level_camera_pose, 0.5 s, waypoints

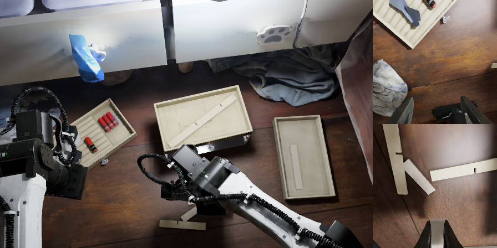R 58 893 114, 2 100 -1, 2 1 100, 16. L -260 787 127, 0 100 -1, 99 0 -12, 60. Camera 967, 0 95 32, 100 0 0
R514723278502600499502501600016 L435697282500600499599500488060

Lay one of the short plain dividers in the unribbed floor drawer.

R565722288497600499509501600010
